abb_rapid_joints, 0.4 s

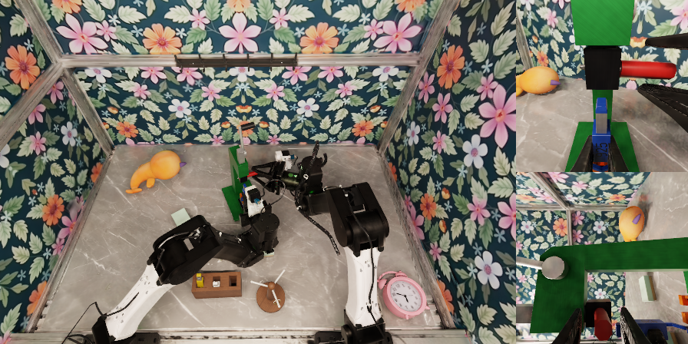R joints 13 124 66 57 -59 89, 463 -51 170, 30 95 -1, -1 -1 -100, 34. L joints -56 141 78 59 -78 -3, 418 -20 110, 93 37 1, 37 -93 0, 13. Camera -125 -60 885, 64 0 -77, -1 -100 -1
T_ROB_R: MoveAbsJ [13.1,124.0,66.1,56.7,-59.5,88.9], vmax, fine, tool0;
T_ROB_R: g_MoveTo 34.4;
T_ROB_L: MoveAbsJ [-56.2,140.6,78.5,59.4,-77.7,-2.8], vmax, fine, tool0;
T_ROB_L: g_MoveTo 13.3;

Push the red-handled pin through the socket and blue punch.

T_ROB_R: MoveAbsJ [13.1,124.0,66.1,56.7,-59.5,88.6], vmax, fine, tool0;
T_ROB_R: g_MoveTo 13.6;
T_ROB_L: g_MoveTo 0.0;
